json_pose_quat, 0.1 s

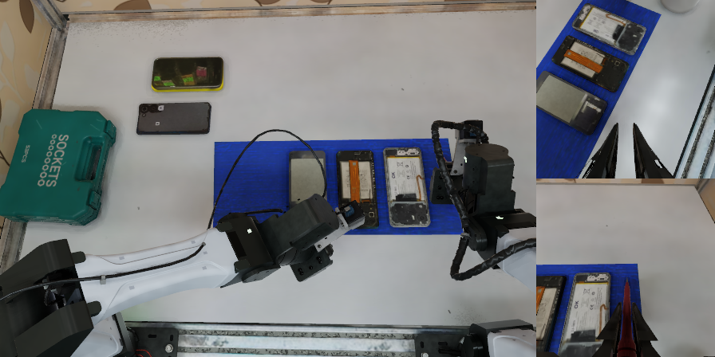R 328 -288 65, 72 -3 -70, -2 -100 3, 14. L 180 -49 77, 24 -48 -85, -89 -45 1, 21. Camera -1 -5 847, 36 7 -93, 2 -100 -6
{"right": {"position": [0.328, -0.288, 0.065], "rotation": [0.016, 0.921, -0.002, 0.389], "gripper": 0.014}, "left": {"position": [0.180, -0.049, 0.077], "rotation": [0.147, 0.820, -0.501, 0.235], "gripper": 0.021}}

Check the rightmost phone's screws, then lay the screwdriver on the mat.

{"right": {"position": [0.325, -0.286, 0.054], "rotation": [0.009, 0.910, -0.020, 0.413], "gripper": 0.009}, "left": {"position": [0.178, -0.048, 0.074], "rotation": [0.148, 0.820, -0.503, 0.228], "gripper": 0.020}}
